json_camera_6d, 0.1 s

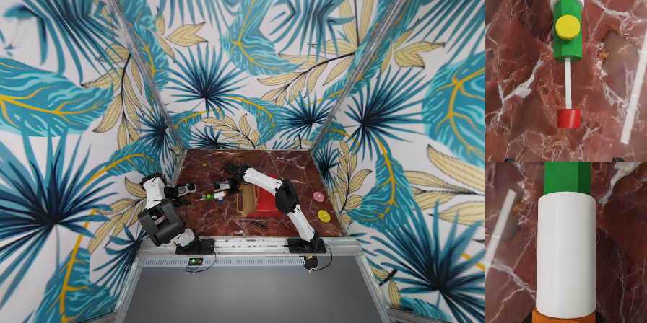R -102 198 859, -48 66 58, -31 -75 59, 33. L -306 210 778, 49 42 76, 29 75 -60, 60. Camera 890, 2 -63 -78
{"right": {"position": [-0.102, 0.198, 0.859], "rotation": [-0.820, -0.106, -0.563, -0.309, -0.745, 0.591], "gripper": 0.033}, "left": {"position": [-0.306, 0.210, 0.778], "rotation": [0.819, -0.516, -0.250, 0.290, 0.749, -0.596], "gripper": 0.060}}

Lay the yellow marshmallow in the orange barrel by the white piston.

{"right": {"position": [-0.102, 0.198, 0.859], "rotation": [-0.820, -0.105, -0.563, -0.309, -0.746, 0.590], "gripper": 0.000}, "left": {"position": [-0.318, 0.190, 0.794], "rotation": [0.833, -0.509, -0.215, 0.298, 0.742, -0.600], "gripper": 0.060}}
